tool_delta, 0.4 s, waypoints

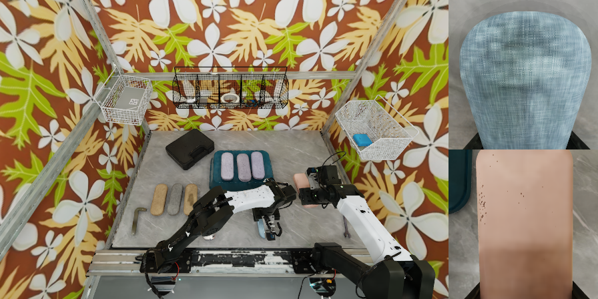R 360 758 353, -2 92 39, 100 0 6, 67. L 170 845 292, 0 100 0, -100 0 -6, 62. Camera 864, -1 77 64, 100 1 0

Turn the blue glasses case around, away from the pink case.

R500500500500500500484 L500501485499500500517
